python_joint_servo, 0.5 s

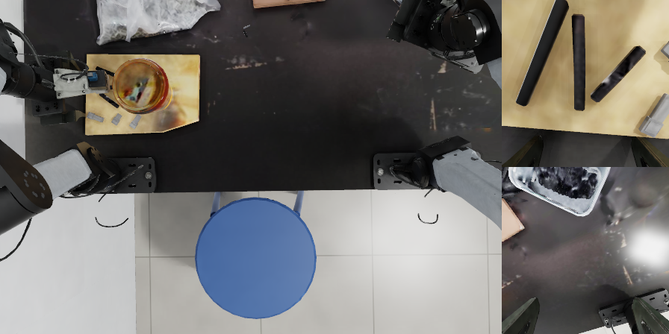R joints 20 68 71 -82 7 43, 205 -256 195, 22 -5 -97, -40 -92 -4, 88. L joints 29 79 37 -54 11 114, 161 360 16, 0 -22 -98, -100 -8 2, 83. Camera 6 -18 874, 1 5 -100, -2 -100 -5
right.servo_j([0.353, 1.195, 1.247, -1.429, 0.122, 0.757])
right.gripper.move(0.088)
left.servo_j([0.498, 1.371, 0.642, -0.946, 0.200, 1.998])
left.gripper.move(0.083)

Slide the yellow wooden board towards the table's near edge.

right.servo_j([0.557, 1.211, 1.119, -1.382, 0.129, 1.189])
right.gripper.move(0.087)
left.servo_j([0.359, 1.368, 0.619, -0.978, 0.352, 1.977])
